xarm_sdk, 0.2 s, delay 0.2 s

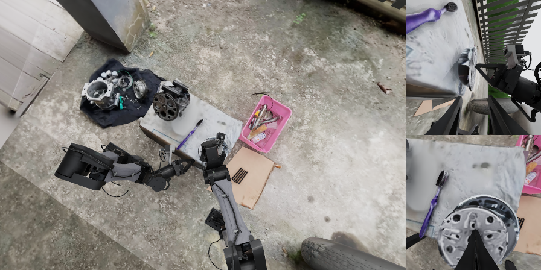R 274 -58 312, 41 22 -88, 23 -96 -13, 0. L 174 1 325, 81 -52 -27, 15 -25 95, 44. Camera 188 -55 1119, 15 9 -98, 52 -86 0
right.set_servo_cartesian([273.9, -57.7, 311.6, -171.5, -26.6, 9.8])
right.set_gripper_position(0)
left.set_servo_cartesian([174.0, 0.9, 325.2, 105.8, -7.2, 55.2])
left.set_gripper_position(411)

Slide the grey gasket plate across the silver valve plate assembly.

right.set_servo_cartesian([257.0, -50.1, 305.0, -170.7, -23.4, 11.2])
left.set_servo_cartesian([176.4, 2.6, 318.2, 106.4, -8.5, 54.1])
